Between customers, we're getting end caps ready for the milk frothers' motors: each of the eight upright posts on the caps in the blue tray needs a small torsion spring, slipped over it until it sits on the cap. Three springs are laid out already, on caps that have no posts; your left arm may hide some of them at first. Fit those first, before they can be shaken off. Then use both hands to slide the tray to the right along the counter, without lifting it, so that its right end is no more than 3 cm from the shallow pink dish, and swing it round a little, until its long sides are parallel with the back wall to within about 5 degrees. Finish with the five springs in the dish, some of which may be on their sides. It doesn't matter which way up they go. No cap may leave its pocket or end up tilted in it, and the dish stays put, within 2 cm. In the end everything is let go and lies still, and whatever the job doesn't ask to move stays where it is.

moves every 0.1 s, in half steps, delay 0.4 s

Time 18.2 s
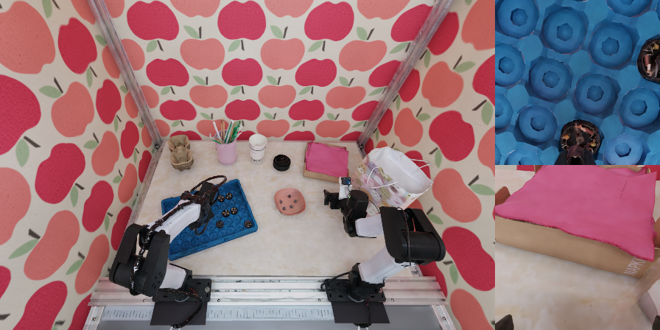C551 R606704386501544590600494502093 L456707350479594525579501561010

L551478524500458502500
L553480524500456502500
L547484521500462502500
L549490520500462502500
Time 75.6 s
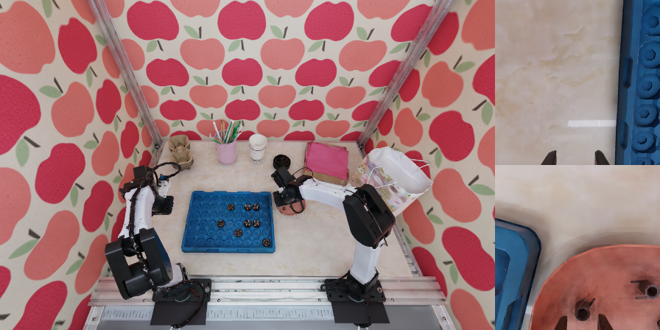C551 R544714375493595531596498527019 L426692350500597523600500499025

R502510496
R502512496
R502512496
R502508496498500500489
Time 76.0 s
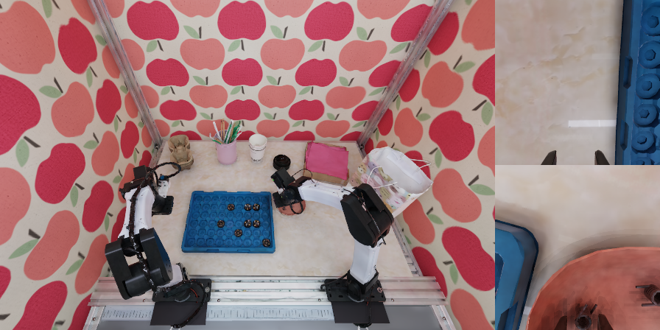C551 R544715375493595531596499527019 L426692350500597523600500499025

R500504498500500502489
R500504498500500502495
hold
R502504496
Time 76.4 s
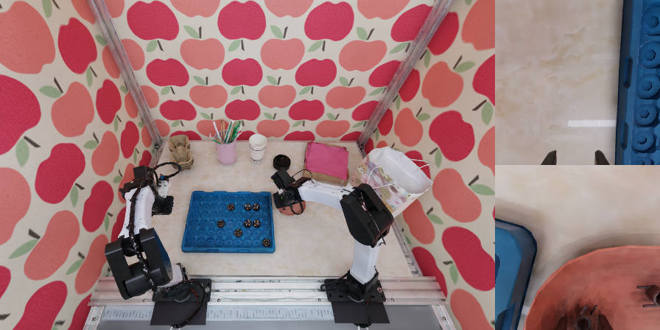C551 R544716375493595531596499527013 L426692350500597523600500499025

R502504496
R502494496
R503484496
R503448494
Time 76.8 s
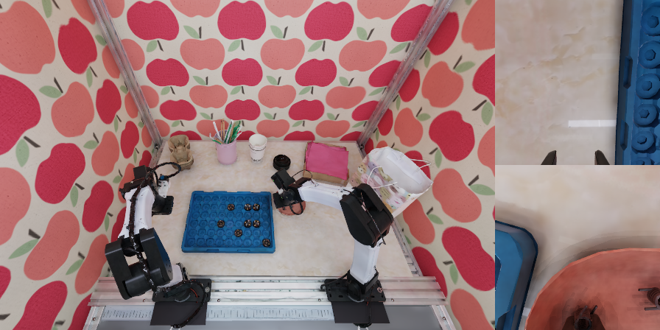C551 R544716375492594532596499527010 L426692350500597523600500499025

R503410494
R483406492498488500500
R457406495502476504500
R432426488504466503500
R419444478502464502500
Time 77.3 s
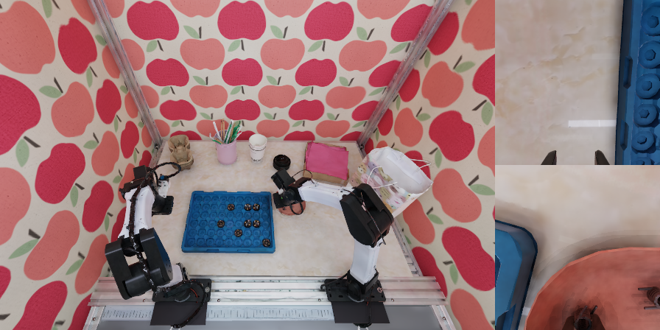C551 R545716375493595530596499527010 L426692350500597523600500499025

R422458475500468500500
R421474479500470500500
R429492480498472498500
R433496480498474498500
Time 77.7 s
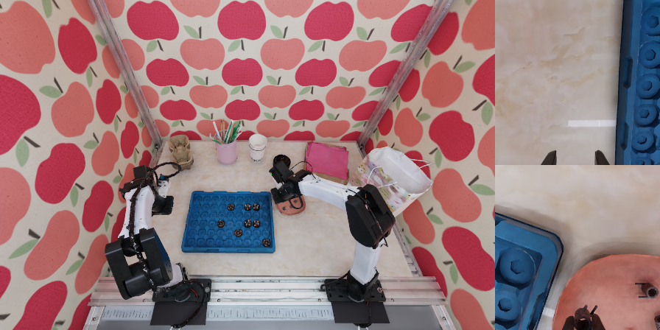C551 R538706375488595530592499538010 L426692350500597523600500499025

R450490484498480498500
R454486487500478500500
R461486491500478500500
R459488491502478500500
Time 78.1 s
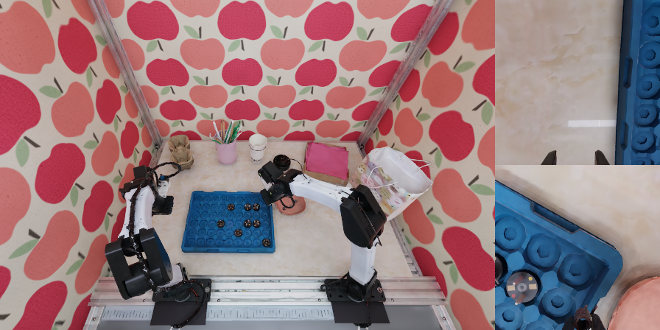C551 R528705373485595528587499550010 L426692350500597523600500499025

R460490489500478500500
R471494489500484502500
R479496492500490502500
R483498494502494502500
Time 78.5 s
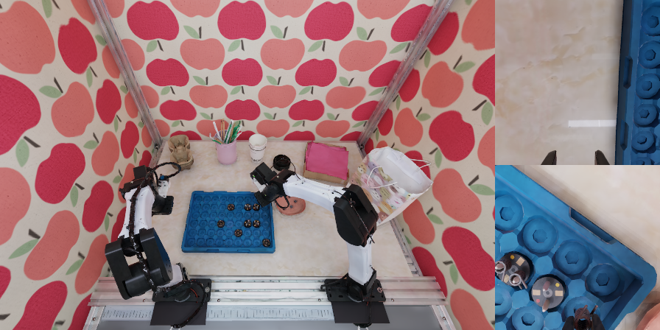C551 R521706371482595526581499559010 L426692350500597523600500499025

R483504494
R483508492
R485508492
R489504493
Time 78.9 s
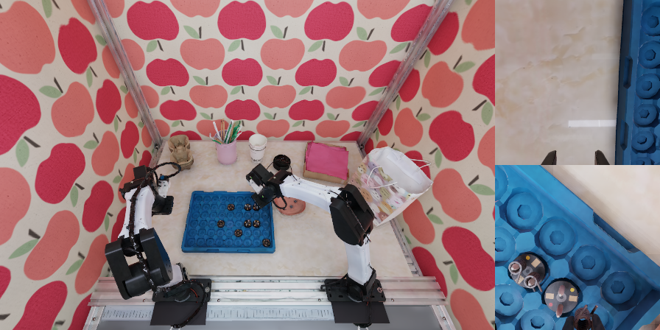C551 R519706370481595524578499563010 L426692350500597523600500499025

R489500495
R489496495
R491496495
R491498495
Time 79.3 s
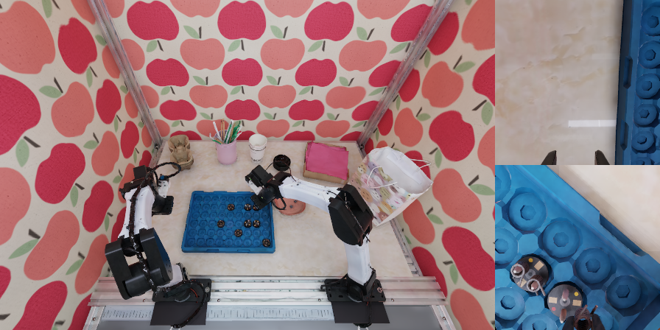C551 R518708370480595525577499564010 L426692350500597523600500499025

R493498495
R496498497
R498498500
hold
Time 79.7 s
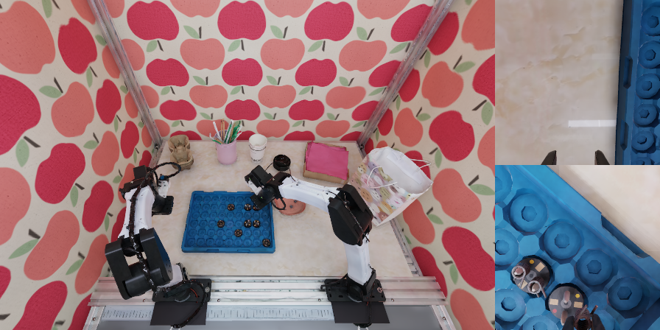C551 R518708370480595525577499564010 L426692350500597523600500499025

hold
hold
hold
hold
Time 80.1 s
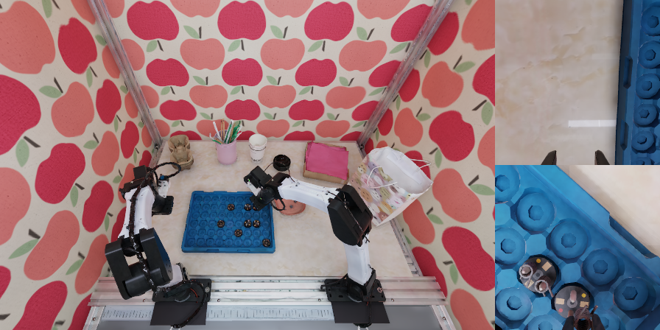C551 R517708369480595525576499565010 L426692350500597523600500499025

hold
R494498501
R488498499
R486500500
R482498502
R486494504
R489490505
R493488505
R493490505
R495490505
R494490503
